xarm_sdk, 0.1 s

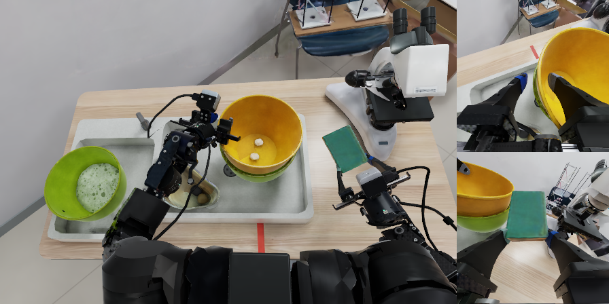R 279 -210 204, 94 28 -21, 34 -89 30, 55. L 415 96 189, 70 -37 -60, -41 -91 9, 38. Camera -4 10 864, 43 9 -90, 2 -100 -9
right.set_servo_cartesian([279.0, -209.6, 203.8, 124.9, -68.6, 73.8])
right.set_gripper_position(459)
left.set_servo_cartesian([415.2, 96.4, 189.1, 172.0, -52.4, -17.9])
left.set_gripper_position(316)

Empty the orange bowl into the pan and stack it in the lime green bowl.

right.set_gripper_position(112)
left.set_servo_cartesian([414.3, 96.5, 188.2, 172.0, -52.4, -17.9])
left.set_gripper_position(0)
